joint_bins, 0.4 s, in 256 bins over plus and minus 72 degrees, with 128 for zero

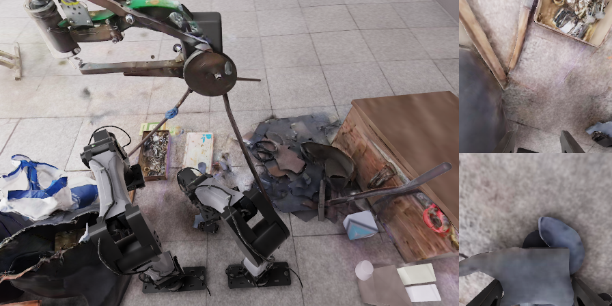R joints 38 91 51 -46 10 107, 222 10 22, 14 -10 -98, -92 -37 -10, 70. L joints 25 88 80 -76 1 5, 257 258 153, 7 3 -100, 35 -94 0, 46. Camera -108 -50 901, 55 -1 -84, -5 -100 -2

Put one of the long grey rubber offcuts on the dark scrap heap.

128 121 139 106 128 128 176 128 128 128 128 128 128 126
